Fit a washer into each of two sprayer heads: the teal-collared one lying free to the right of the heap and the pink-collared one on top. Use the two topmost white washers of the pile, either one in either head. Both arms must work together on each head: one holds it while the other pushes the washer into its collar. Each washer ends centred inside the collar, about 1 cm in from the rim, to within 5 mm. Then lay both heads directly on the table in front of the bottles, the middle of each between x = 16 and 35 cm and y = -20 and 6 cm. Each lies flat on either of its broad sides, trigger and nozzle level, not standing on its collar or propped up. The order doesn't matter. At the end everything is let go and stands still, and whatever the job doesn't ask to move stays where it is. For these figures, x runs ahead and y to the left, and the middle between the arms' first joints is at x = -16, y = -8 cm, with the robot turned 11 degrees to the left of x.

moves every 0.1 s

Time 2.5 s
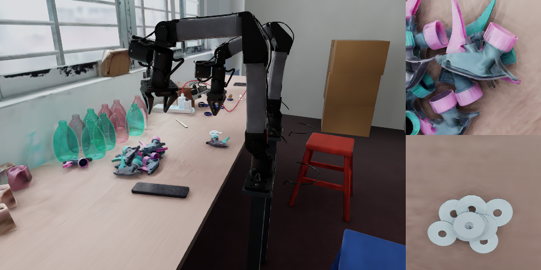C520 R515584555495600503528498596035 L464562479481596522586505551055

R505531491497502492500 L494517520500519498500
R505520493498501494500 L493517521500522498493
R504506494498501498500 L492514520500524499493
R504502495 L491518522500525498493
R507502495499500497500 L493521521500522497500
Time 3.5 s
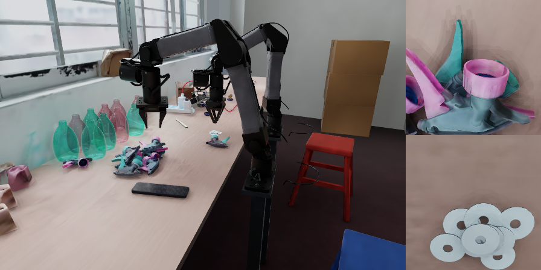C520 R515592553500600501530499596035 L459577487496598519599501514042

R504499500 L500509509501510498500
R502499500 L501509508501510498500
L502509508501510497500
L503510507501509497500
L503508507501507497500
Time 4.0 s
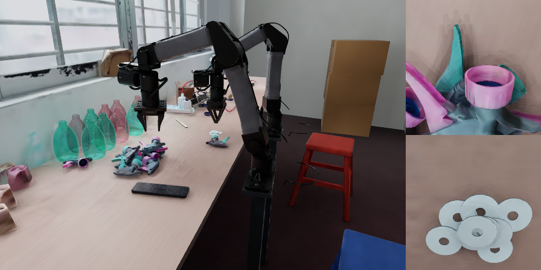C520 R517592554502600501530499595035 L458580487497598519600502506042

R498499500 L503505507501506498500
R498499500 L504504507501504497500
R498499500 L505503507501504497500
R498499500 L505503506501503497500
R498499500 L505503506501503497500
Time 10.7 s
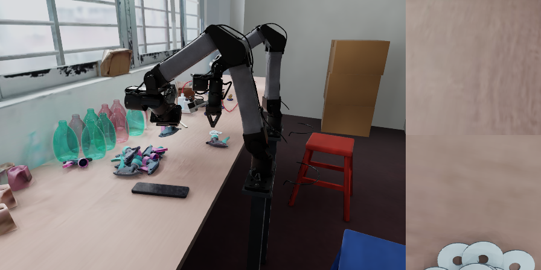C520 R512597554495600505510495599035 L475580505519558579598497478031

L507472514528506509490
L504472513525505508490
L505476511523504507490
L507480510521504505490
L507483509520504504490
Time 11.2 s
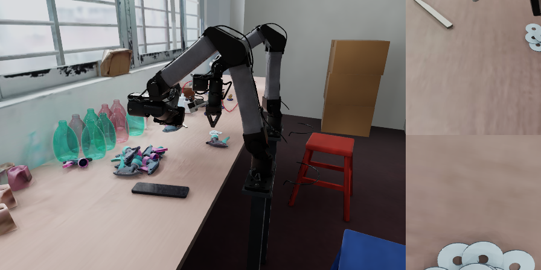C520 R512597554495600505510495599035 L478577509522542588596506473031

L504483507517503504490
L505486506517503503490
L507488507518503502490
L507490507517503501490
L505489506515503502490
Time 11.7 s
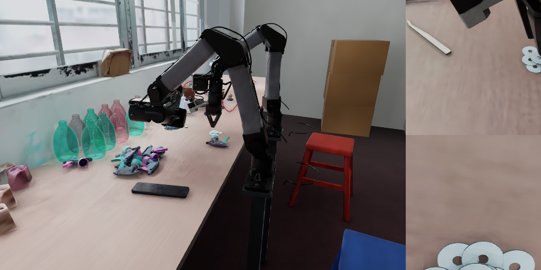C520 R512597554495600505510495599035 L479576511524532592595510472031

L503488505512502502490
L502488503510501502490
L502488502508501502490
L502489502508501501490
L502489502507501501490
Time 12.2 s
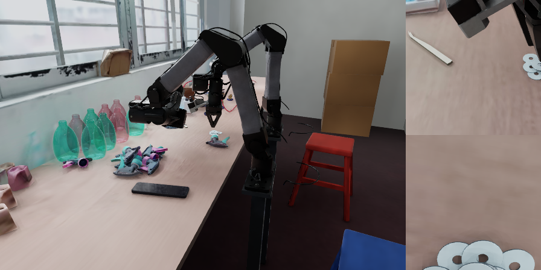C520 R512597554495600505510495599035 L480575512525527593595514471031

L502490502506500500490
L502493501504500499490
L502495500
L501497500
hold
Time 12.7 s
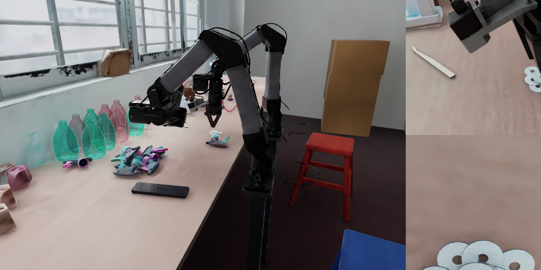C520 R512597554495600505510495599035 L480573512525523594595515471031

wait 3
R499505501
R498510503
R498510503
R495511502
R492510500500499503500
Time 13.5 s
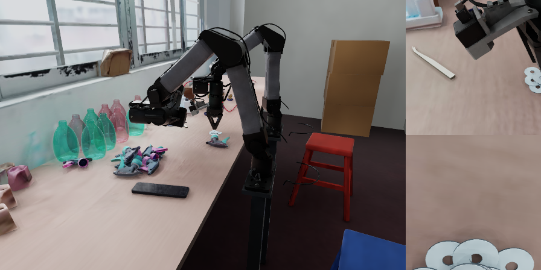C520 R514600555498600506511495599035 L480573512525523594595515471031

R490510500500499504500
R491510500499499504500
R490510500499499504500
R490510500500499504500
R490508500500498504500
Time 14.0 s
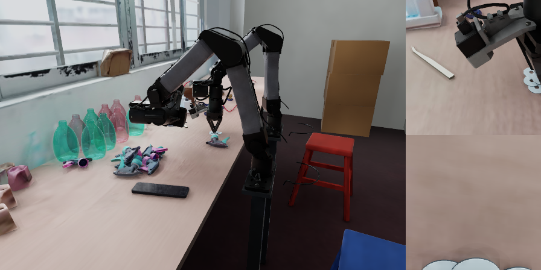C520 R514603556498600506511495599035 L480573512525522594595515471031

R490505500500498504500
R490502500500498504500
R491502500500499504500
R492502500500499503500
R492501499499499503500
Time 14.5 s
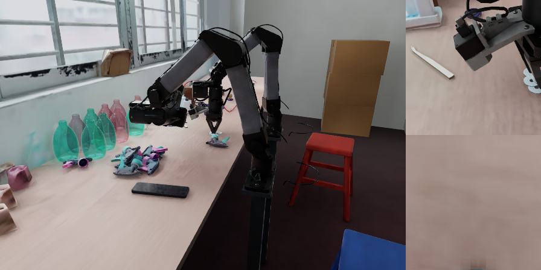C520 R513604556497600506511495599035 L480573512525522594595515471031

R493501500
R495500500
R497500500
hold
hold
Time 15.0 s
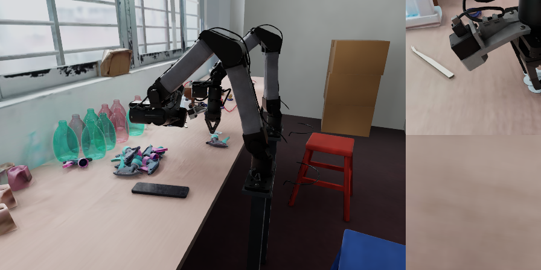C520 R511604556495600505510495599035 L480573512525523594595515471031

hold
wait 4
R501500500500500500495
R501500500500500500495
R501500500500500500495
R500500500500500500495
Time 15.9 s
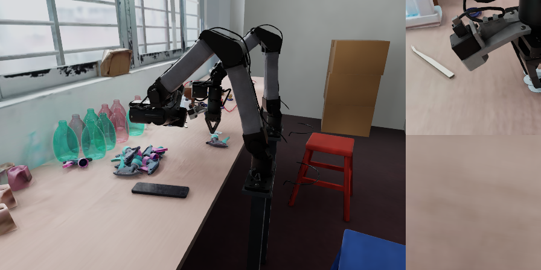C520 R512605556495600505510495599028 L480573512525523594595515471031

R500499500500500500495
R500499500500500500495
R500499500500500500495
R500500500500500500495
R500500500500500500495
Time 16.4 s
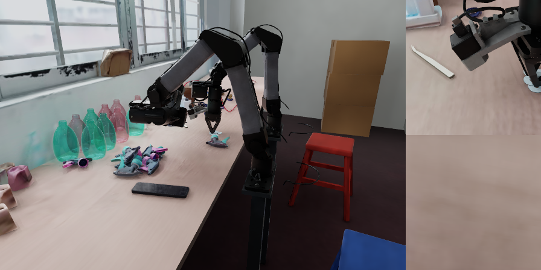C520 R512605556495600505510495599023 L480573512525523594595515471031

R500499500500500500495
R500499500500500500509
hold
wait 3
R500491498500499501500
R500482497500498501500
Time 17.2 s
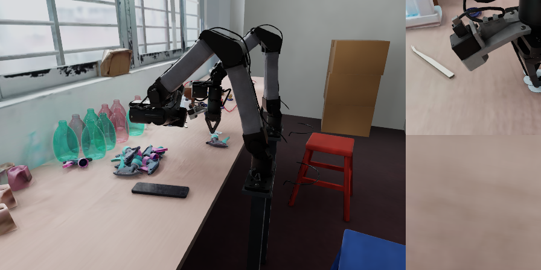C520 R512605556495600505510495599023 L480573512525523594595515471031

R498471497499493505500
R494460497498489509500
R490451496496485514500
R489448494496482516500
R488449493495480516500
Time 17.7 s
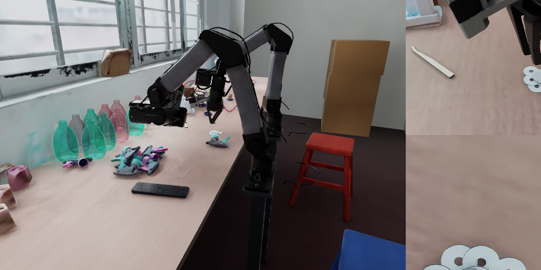C520 R510592555483598501497499600023 L480573512525523594595515471031

R485450490495478515500
R481454487495478516500 L502502512502497500490
R479457484495477516500 L504504523504493500490
R478459482495478517500 L504503537506490501490
R474459481495478518500 L492496547509488505490
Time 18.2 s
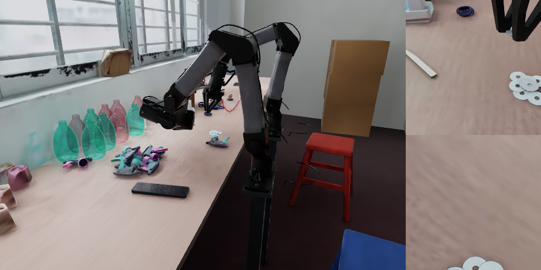C520 R505579551469595489472502596023 L486577516523522595596508474031

R479466485496484515500 L485493540509488506490
R477467485496485515500 L488492543510486506490
R476468485496486515500 L490488544511486507490
R474466485496487516500 L491486543511485507490
R476470487496489515500 L490487537511486507490
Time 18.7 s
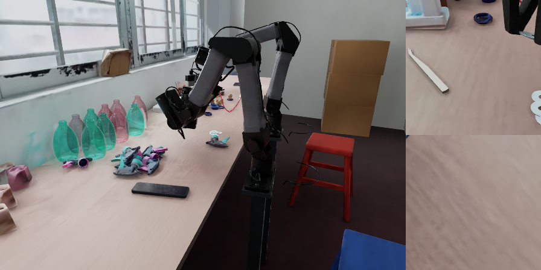C520 R500572546463591479456502590023 L488579527516519597598509483031

R478475488496491513500 L488489531510487506490
R480478490497493512500 L484489523509488506490
R480478491497494512500 L484489517508489507490
R480478492497495511500 L487492515507491506490
R480479492497495511500 L491496514506492505490
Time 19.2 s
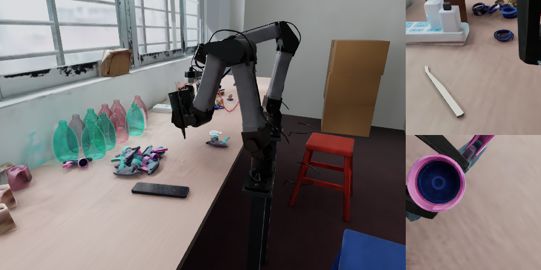C520 R498569544460588475450502587023 L487578534507514599599510492031

R480479492497495511500 L491498513505493505490
R480480492497495510500 L492499512505493505490
R482482493497496509500 L492498510505494505490
R483483495498497509500 L492498507504495504490
R485485496498498508500 L492497505504495504490
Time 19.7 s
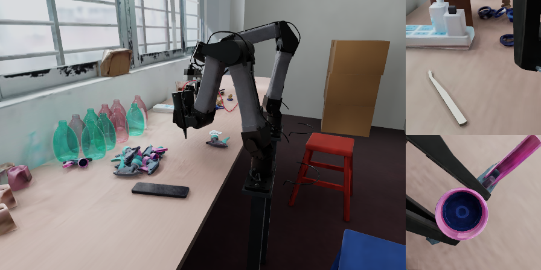C520 R497568543458587472447501585023 L487578537504513599599510494031

R485486496498498508500 L492497504504496505490
R485486496498499508500 L493497504504496505490
R485486496498499508500 L493498504504497505490
R487487497499499506500 L494497503503497504490
R491491498499499505500 L495494502503498505490
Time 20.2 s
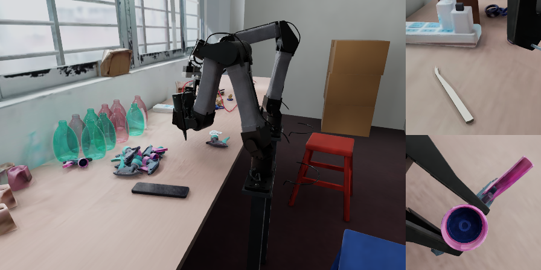C520 R494565542454584471446499584023 L486579537501512599599511498031

R495496499 L497492502503499505490
L498493502503500504490
R502502500 L499496501
R502502500
R502502500
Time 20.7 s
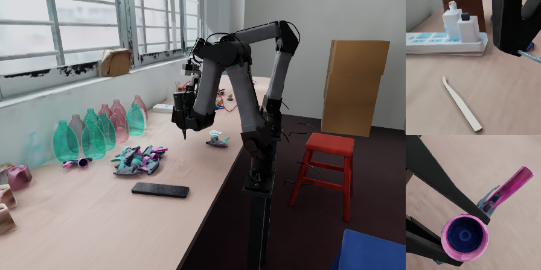C520 R492563542452583470445499584023 L485577538500509600599515499031

R502503500
R502502500
R502503500
R502502500
R502503500
R502502500
R502502500
R502502500
R502502500
R502502501
R502502501
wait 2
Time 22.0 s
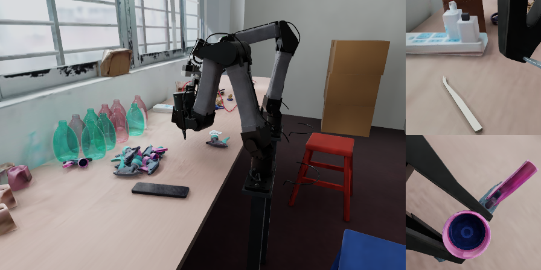C520 R493564542453583470445499584023 L485577538500509600599515499031

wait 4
R491502492
R482506484
R474509481
R468509479
R470502486500502503500
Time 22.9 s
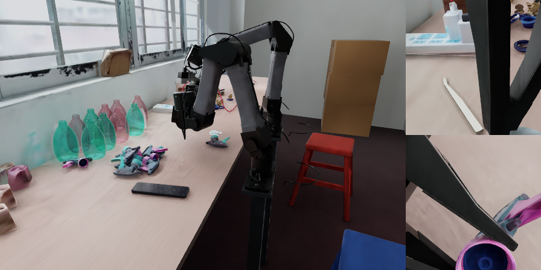C520 R489571537458585469443501582023 L485577538500509600599515499031

R474498491500503505500
R480499495500503505500
R483502496500503505500
R486502496500503504500
R490503497500503502500
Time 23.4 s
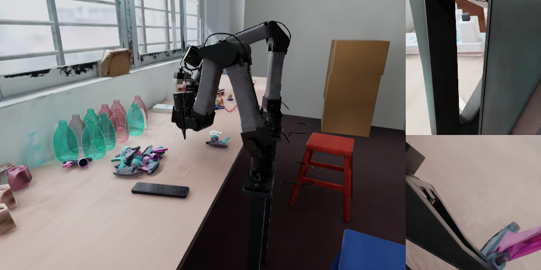C520 R485571536454583469444499583023 L485577538500509600599515499031

R493504497
R494505497
R496505500
R498505502
R501504503
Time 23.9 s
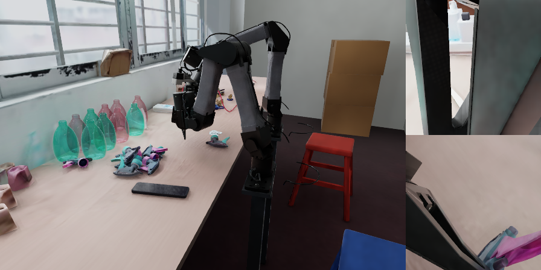C520 R484571536453583470444499583023 L485577538500509600599515499031

R503503504
R503502504
R503501504
R503500503 L500497500
R503499503 L500497500
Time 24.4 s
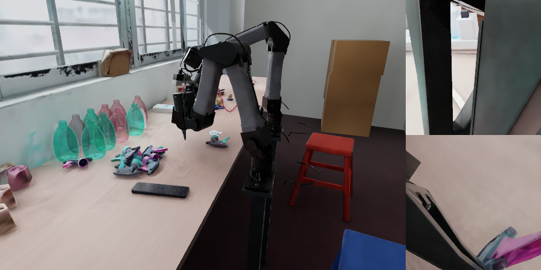C520 R484572536453583470444499583023 L485578538500510599599514498031

R503499503500502499514 L500497500
R503499503500502499506 L500497500
R503499502 L500497500
R502498502 L500497500
R502498502 L500497500
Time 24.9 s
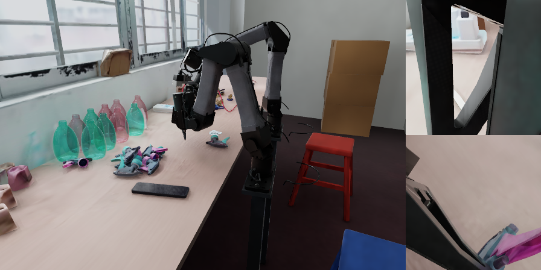C520 R485573536454583470445499583029 L485578538500510599599514498031

R501497502 L500497500
R501497501 L500497500
R502492502 L500497500
R503486503 L500497500
R502486502 L500498500
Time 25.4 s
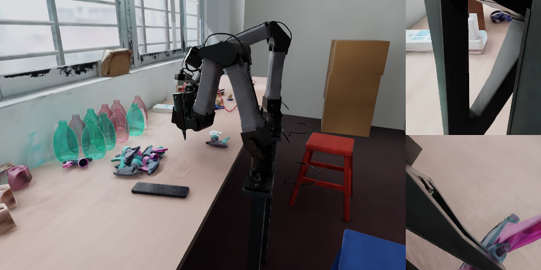C520 R487572537455584471446500584029 L485578538500510600599514498031

R498487501 L500498500
R495488500
R494490500
R493490500500499503500
R493490499500499503500
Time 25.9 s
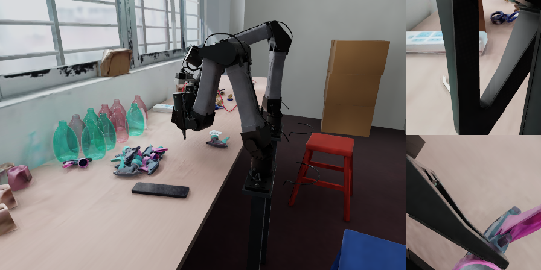C520 R487570537455584471446500584029 L485578538500510600599514499031

R493496498500499503471
R495506496500498502471
R496513496500499501489
R496518496
R496523496
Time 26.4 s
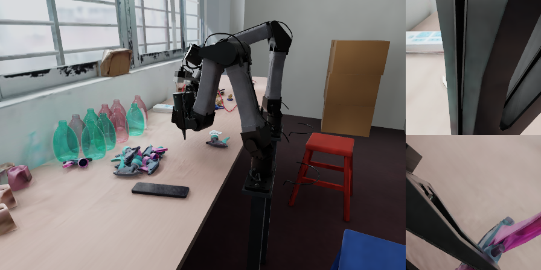C520 R486570537453583471446499584000 L485578538500510600599514499031

R496526496
R495522496
R495518497
R496517497
R497517497
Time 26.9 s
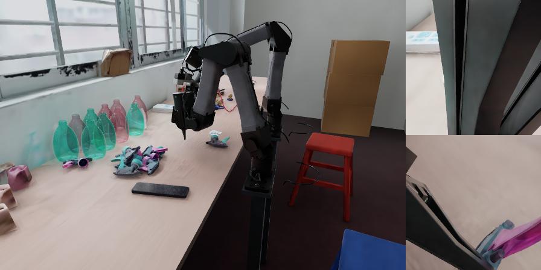C520 R485572537452582470446498584000 L485578538500510600599514499031

R500506499
R502495501
R507483504
R511473507
R514474508
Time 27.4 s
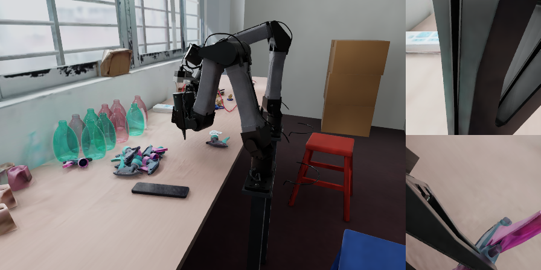C520 R486569537453583471446499584000 L485578538500510600599514499031

R517479508
R517485506
R514490504500497499500
R512491503500497500500
R512490502500497500500
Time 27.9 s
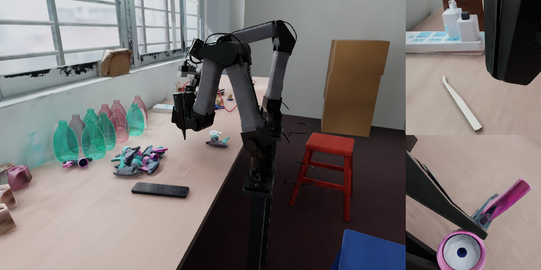C520 R490564541453584472448499586000 L485578538500510600599514499031

R512490501499496501500
R511491501499496501500
R509493500499496500500
R508496498499496500500
R506497496499496500500
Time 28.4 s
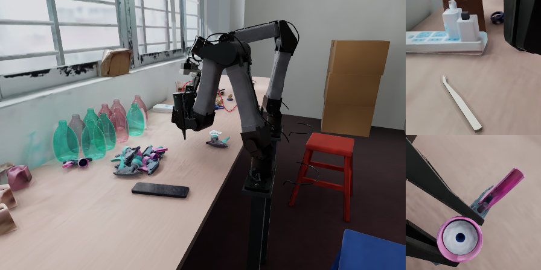C520 R492562542452584473449498586000 L485578538500510600599514499031

R505496496499496500500
R505496496499496500500
R505496496499496500500
R504496496499497501500
R502496497
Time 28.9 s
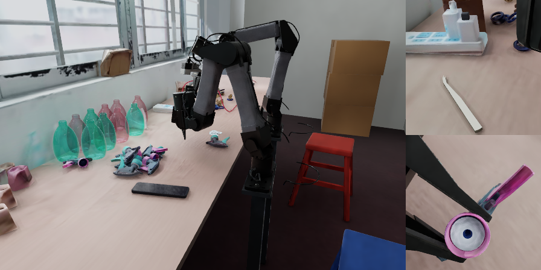C520 R493562542453583471446499584000 L485577538500509600599515499031

R501497498
hold
hold
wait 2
R505501514
R510501528
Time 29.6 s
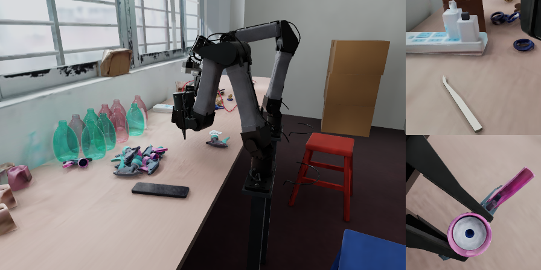C520 R493561543452583471446499584000 L485577538500509600599515499031

R518505538
R525511538500500498500
R526517528499499496500
R520516515497504494514 L499502503495499500490
R515514505496510493506 L498504506490498500490
